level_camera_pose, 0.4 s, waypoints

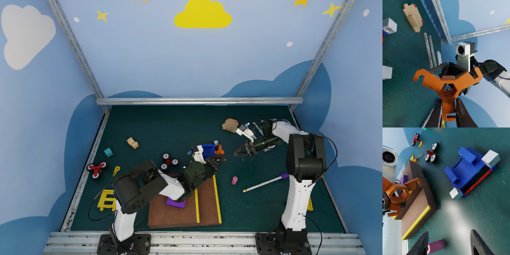R 209 802 492, -84 53 -10, 35 68 64, 54. L 124 761 443, 72 12 69, 22 -97 -6, 16. Camera 892, -1 78 63, 100 1 0
R552701373416553490535568564054 L531690361572512569522403494016

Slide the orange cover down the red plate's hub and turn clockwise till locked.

R551693368405529492524591534055 L530684360572501570512401489000
